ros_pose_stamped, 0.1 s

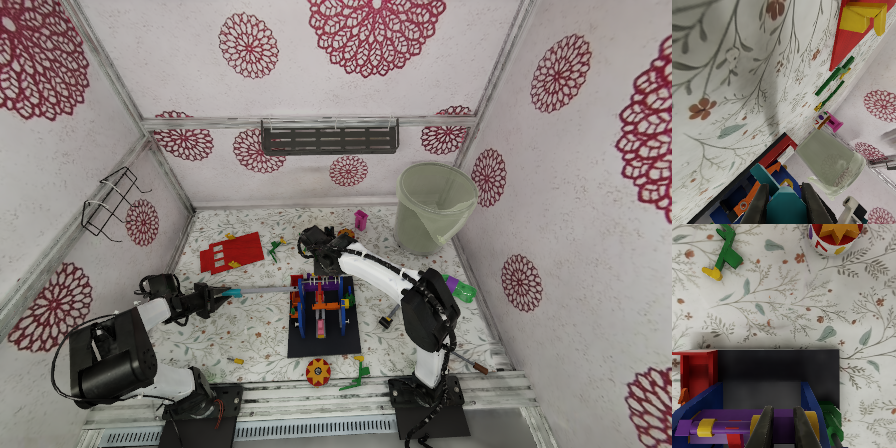R 341 -51 141, 43 1 -90, 2 -100 0, 14. L 295 292 78, 55 -63 -54, 71 1 71, 20. Camera -116 -46 884, 65 -3 -76, -4 -100 0
right_pose: {position: {x: 0.3411, y: -0.0514, z: 0.1415}, orientation: {x: -0.975, y: -0.009, z: -0.221, w: 0.003}}
right_gripper: {position: 0.0138}
left_pose: {position: {x: 0.2951, y: 0.2924, z: 0.0779}, orientation: {x: 0.701, y: 0.528, z: 0.034, w: 0.478}}
left_gripper: {position: 0.0198}

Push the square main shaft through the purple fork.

right_gripper: {position: 0.0000}
left_pose: {position: {x: 0.2977, y: 0.2937, z: 0.0788}, orientation: {x: 0.701, y: 0.528, z: 0.038, w: 0.477}}
left_gripper: {position: 0.0000}
